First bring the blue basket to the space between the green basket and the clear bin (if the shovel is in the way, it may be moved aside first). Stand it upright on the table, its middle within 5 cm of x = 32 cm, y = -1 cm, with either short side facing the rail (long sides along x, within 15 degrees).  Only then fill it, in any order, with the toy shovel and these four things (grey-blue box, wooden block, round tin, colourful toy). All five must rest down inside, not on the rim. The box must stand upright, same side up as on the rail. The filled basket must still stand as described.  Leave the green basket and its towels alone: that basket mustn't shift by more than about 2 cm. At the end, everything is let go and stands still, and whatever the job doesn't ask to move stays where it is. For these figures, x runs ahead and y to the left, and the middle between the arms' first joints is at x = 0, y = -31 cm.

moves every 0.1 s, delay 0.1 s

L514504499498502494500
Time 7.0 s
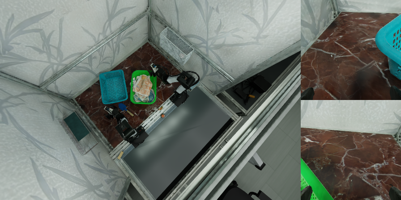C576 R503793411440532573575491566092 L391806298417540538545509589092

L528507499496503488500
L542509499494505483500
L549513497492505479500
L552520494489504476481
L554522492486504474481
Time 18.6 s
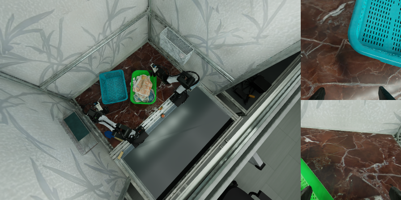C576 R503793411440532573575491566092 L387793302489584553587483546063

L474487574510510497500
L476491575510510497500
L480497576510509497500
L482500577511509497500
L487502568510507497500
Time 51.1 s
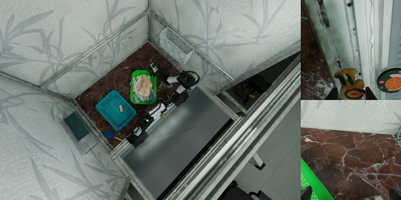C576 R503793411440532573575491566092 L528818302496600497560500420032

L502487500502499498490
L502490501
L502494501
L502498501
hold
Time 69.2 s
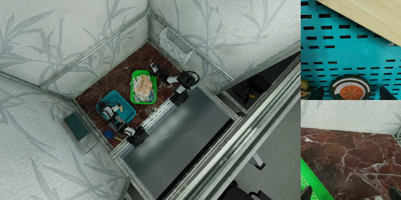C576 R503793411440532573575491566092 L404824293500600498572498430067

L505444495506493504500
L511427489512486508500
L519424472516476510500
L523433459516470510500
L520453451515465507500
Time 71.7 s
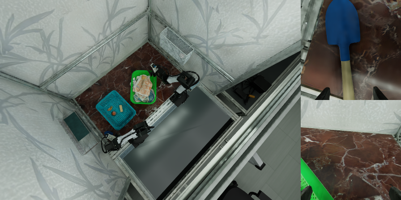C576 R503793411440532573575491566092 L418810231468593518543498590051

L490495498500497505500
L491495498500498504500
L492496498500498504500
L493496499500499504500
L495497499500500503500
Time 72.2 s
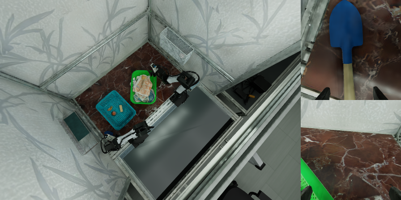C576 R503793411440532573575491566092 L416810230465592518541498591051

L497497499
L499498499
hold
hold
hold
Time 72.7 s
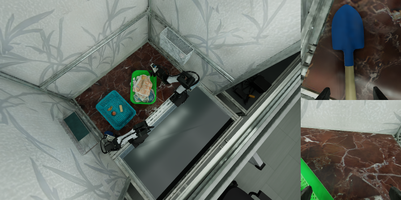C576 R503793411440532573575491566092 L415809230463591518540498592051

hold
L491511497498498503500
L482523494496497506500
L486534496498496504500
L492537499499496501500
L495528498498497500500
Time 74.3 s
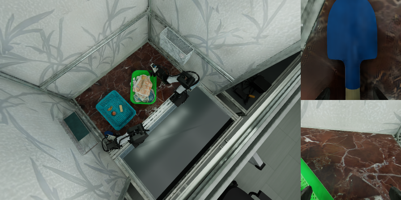C576 R503793411440532573575491566092 L412824230460590517537499593051

L504506500499500497460
L504505500499500498468
L504505499499500498482
L504505499499500498483
L504505500499500498483
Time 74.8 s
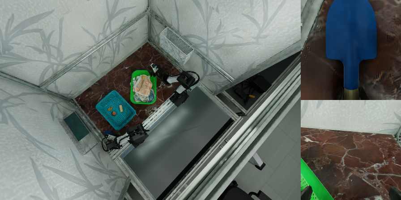C576 R503793411440532573575491566092 L412824230461590517537499593018

L504492499
L504479499
L504468499
L500458499
L498467500
L500480502
L503490503
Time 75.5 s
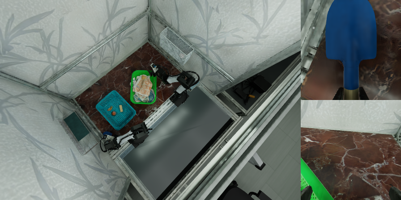C576 R503793411440532573575491566092 L412815230462591515536500593018

L500491502
L497490501
L495489500500501503490
L494490499500501503490
L494492499500500503490
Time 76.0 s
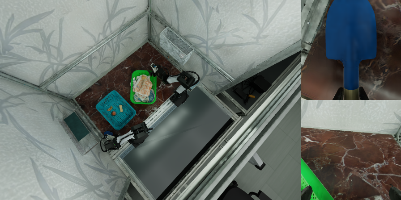C576 R503793411440532573575491566092 L414815230465592516536498593018

L496496501
L499498502
L499499502
hold
hold
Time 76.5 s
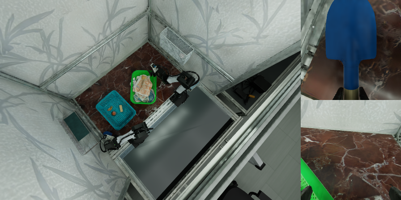C576 R503793411440532573575491566092 L413813230463592515536499593018

hold
hold
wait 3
R506483499499500500500 L497487506496502508490
R511466498497501501500 L495473512493503515490
R531458492493502502500 L491454524490508522490
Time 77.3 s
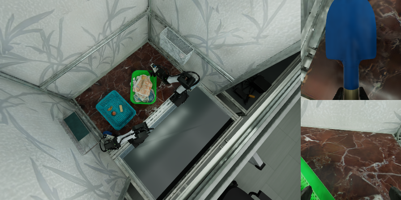C576 R504792411440533573575490566092 L412811232459590515538502593018

R549461489488504502500 L492448531490511523490
R568490481481507498500 L493452541493517514490
R573513473475508495500 L490452545494520508490
R574529467473510495500 L490463554494523500490
R575534462473512495500 L493476560494525495490
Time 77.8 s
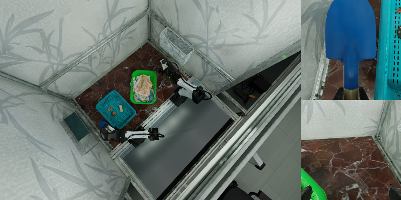C576 R528774408447533578583501556092 L408789251441577524560522577018

R574535458474516497500 L499494563494525490490
R573537455475519498500 L502505563494523489490
R571536456476524499493 L501513566496521492490
R570534458477528499493 L497517568498519495490
R565529461478530499493 L491524567500517497490
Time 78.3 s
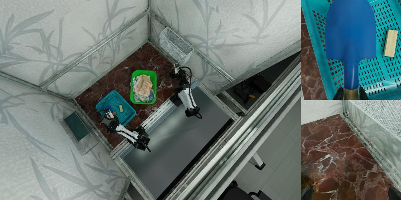C576 R560779397473547584596509525087 L411790281470587539589511544018

R561525465481531499500 L485531567501516498490
R555523468482529499500 L486542558501514498490
R552520471484528500500 L488548550502513497490
R551518471485528500500 L489545534503509500490
R551517472486527501500 L490540523503506502490
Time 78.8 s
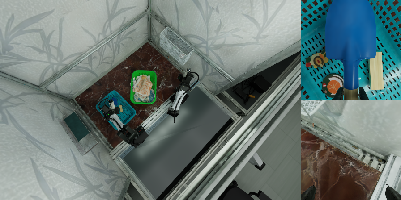C576 R590787385520564574595507469083 L411809302491591540597500524018

R552518469487526502500 L496536509502504502490
R555517466488526502500 L503539498499503500490
R548514468491522502500 L504529495498502500490
R542511473494517500500 L501518497
R525505487497507499500 L498507500
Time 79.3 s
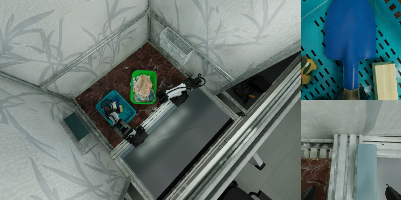C576 R614795370546576545569502428083 L411822305494592540598497521018

R511502497 L498505499
R501501503500496499500 L500506497
R498502503501496500500 L501506497
R497503503501497501500 L501506496
R496503503501497501500 L500505497
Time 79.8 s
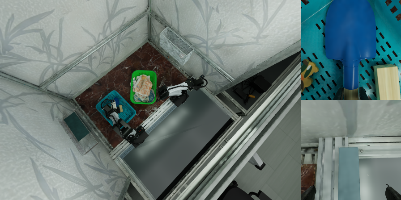C576 R619795367550576541566498425083 L411822306493591541598498520018

R496503502 L500504497
R497504502 L499502498
R498503501 L499501498
R498502500
hold
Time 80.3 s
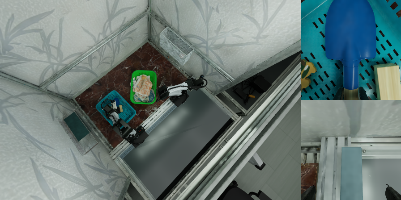C576 R619795368548576543567499426083 L411823305493591541598499519018

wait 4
R510511506501500498500 L500501499499500499519
R521521512502500495500 L500501499499500499519
R523531514502501495500 L501500499499500499516
R523531513502502496500
R521522509501504495500
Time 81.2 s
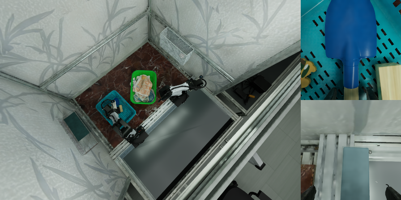C576 R620806371545577544569501428083 L411823305493592540598499519035

R518515506501504495500
R515508504501504495500 L499485502
R513505502501504496500 L499472502
R510504501500503497500 L498454499502498501500
R507504500500503498500 L498440496504496502500
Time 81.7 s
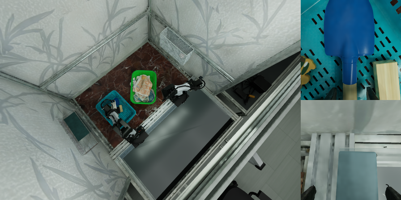C576 R623814373546577544569501427083 L411821305495592538598498519035

R506502499500503499500 L502435477505485502500
R505500499500503499500 L504438458506474501500
R505499499 L508450438505465499500
R505498499 L512462428504462498500
R505498499499502499460 L515477424503460497500
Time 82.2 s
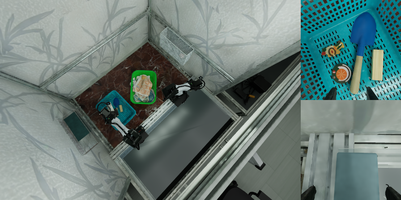C576 R623815373546577544568501427083 L410795293478587544591502541035

R504499499499502499460 L516484425503460497500
R504498499500502499460 L516490428503460499500
R503497500500501499460 L516493431503460501500
R503497500500501499460 L516499435502460502500
R502498500500501499460 L515502438502461502500
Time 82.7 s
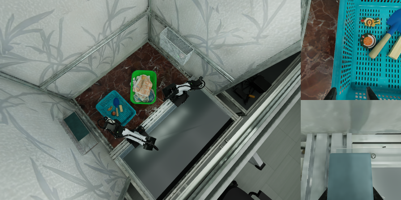C576 R624815373547577543567500426042 L415786264454583531558502581035

R502498500500500499460 L514507441501461501500
R502498501 L513510443501461501500
R502486501 L512514447501461500500
R502474501 L510515448501461501500
R501465501 L505513449501462501500
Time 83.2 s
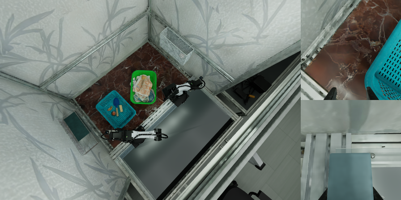C576 R624814373547578542567500426042 L420788241442581505510501600035

R500461500 L502510449501462502500
R497476499 L497504454501467503500
R494491498 L492500459501471504500
R493501498499500503490 L491498473500481505500
R495500498 L491497484499490505500
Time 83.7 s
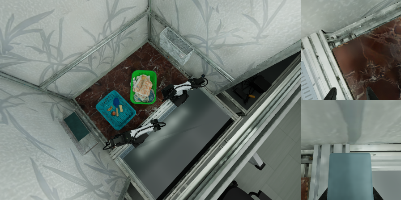C576 R625804373548577543567499426042 L423792223448583481466500594035

R497498500 L492495492498495505500
R499497500 L494496494498496505500
R500497501 L494497494498497504500
R501497501 L495497494499497504500
R501496501 L495497496499498504500
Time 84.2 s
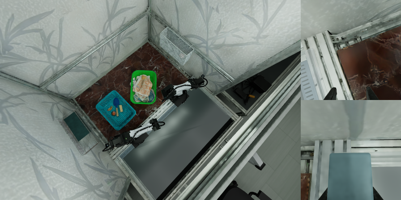C576 R624805373547578542567500425042 L422792221447582478461499592035

R502497501 L497497497499499503500
R501498501 L498498499
hold
hold
hold
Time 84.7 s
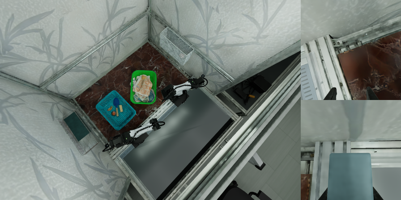C576 R624804373547577542567500425042 L420791221445580477460499592035

hold
R488485507498492498490
R476471513497484496490
R460454518495474494490
R450449517492468494490
R439454511490464496490
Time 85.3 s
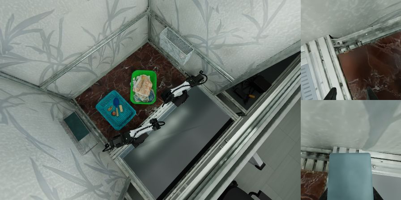C576 R617791379545573552579494439042 L420791221445580477460499592035

R434460505488463497490
R432469495488463498490
R432472490489462498490
R436478485490463499490
R438482484490462499490
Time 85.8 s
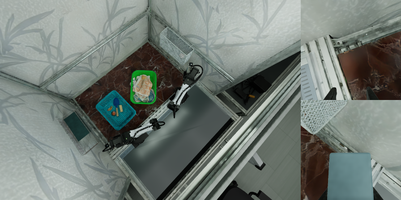C576 R591768385518572567598485490042 L420791221445580477460499592035

R442489482489463501490
R446494482488464501490
R448498481486466502490
R447500481486467502490
R447501480486468501490
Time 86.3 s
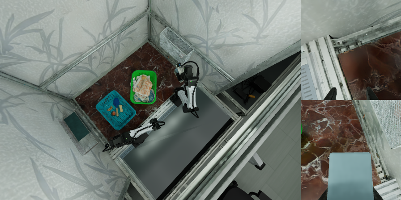C576 R564760379477576560586487549042 L420791221445580477460499592035

R448502480486470500490
R446502477486470499490
R443502476487469499490
R437502469488468499490
R432501465488468499490
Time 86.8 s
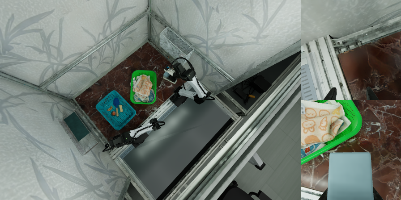C576 R540758369453584528550499587042 L420791220445580477460499592035

R427499460490468501490
R425497459491470502490
R426498455493472503490
R427498453494474505490
R428498451496476506490
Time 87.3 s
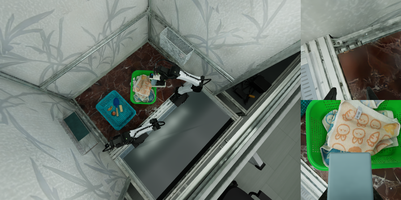C576 R511759352452587495507509599042 L420791221445580477460499592035

R429499450496477507490
R429500448497479507490
R430501447497479508490
R431503445498480510490
R432504445499480511490
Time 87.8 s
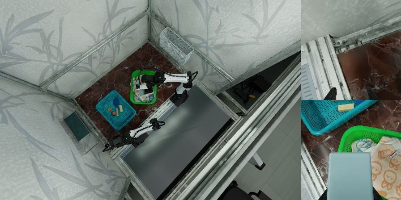C576 R483761331451584477476512596042 L421791221445580477460499592035

R433507444499480512490
R433508443499480513490
R433512442499480515490
R434514442499479516490
R435520443499479516490
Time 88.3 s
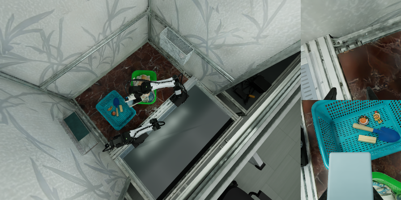C576 R458766308449578465453509588042 L421791221445580477460499592035

R436525445499479516490
R445541454500480512490
R454554462501480508490
R464566472502482503490
R471571479503483501490
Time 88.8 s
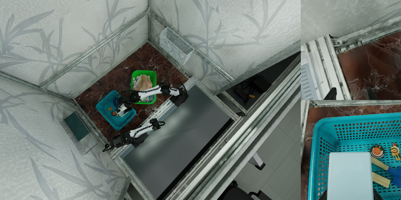C576 R435784290450573454434502575042 L421791221445580477460499592035

R479566484503486500490
R485558486503489500490
R490547488502492500490
R493539488502493500490
R496523491501495501490
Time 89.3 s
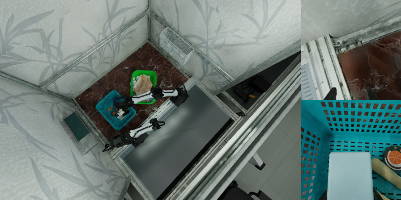C576 R428810285459578453426502567042 L421791221445580477460499592035

R498512494500496501490
R500504497500497501490
R499502498500497502490
R499502498500497501490
R499503499
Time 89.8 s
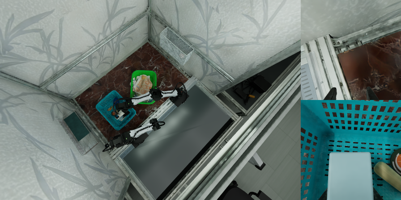C576 R427814284460578452424501565042 L421791221445580477460499592035

R500503499
R503506499
R503506500
R503506500
R502505500
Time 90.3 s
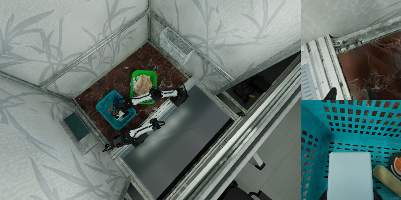C576 R427814283460577451423500564042 L421791221445580477460499592035

R502504501
R502502501
hold
hold
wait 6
R501500501500501500532
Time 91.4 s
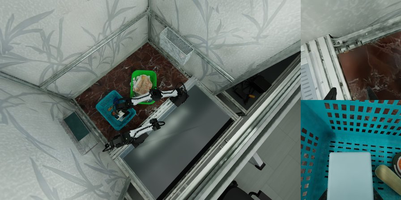C576 R427815283460578451423500563042 L421791221445580477460499592035

R501500501500501500532
R501500501500501500529
R498493501
R498493501
R498493500
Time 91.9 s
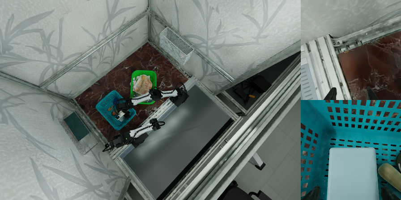C576 R428817283461578451422501563073 L421791221445580477460499592035

R498493500
R499480501
R500467503498500502500
R501452504498500503500
R501439504496500505500
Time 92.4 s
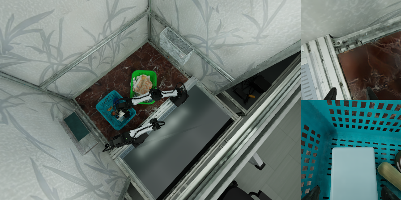C576 R429814283461578451423502563073 L421791221445580477460499592035

R510430507496500506500
R520428511495499506500
R537433517496499505500
R549441520496499505500
R547455519496499506500
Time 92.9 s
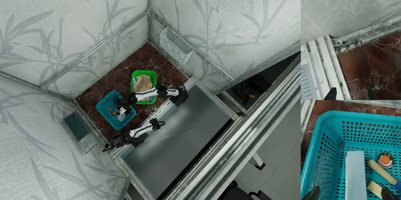C576 R437788287456573448423499564073 L421791221445580477460499592035

R538461515496499509500
R517477507497499508500
R503492502498499505500
R493502498499498503500
R494508499
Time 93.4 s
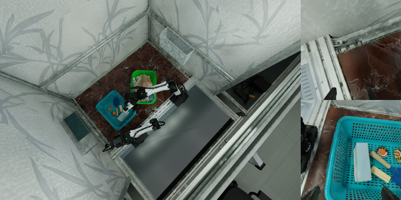C576 R451773293451568446423496564073 L421791221445580477460499592035

R495509499
R495509499
R495509499
R496510499
R497509499
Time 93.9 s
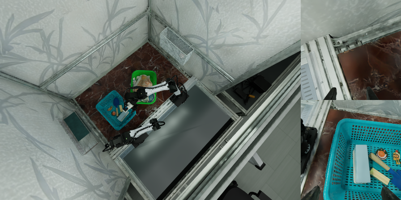C576 R450773292450567445423495564073 L421791221445580477460499592035

R498506500
hold
hold
hold
hold
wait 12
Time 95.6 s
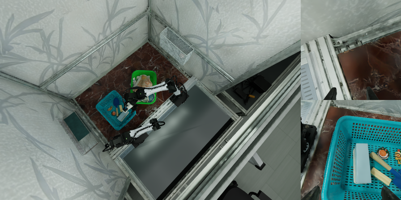C576 R449775292451568445423496563073 L421791221445580477460499592035

hold
hold
hold
hold
hold
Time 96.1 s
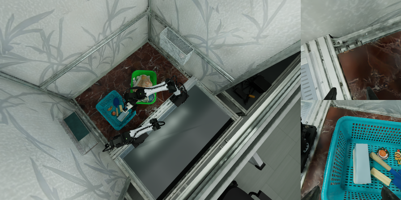C576 R449775292451568445423495563073 L421791221445580477460499592035

done
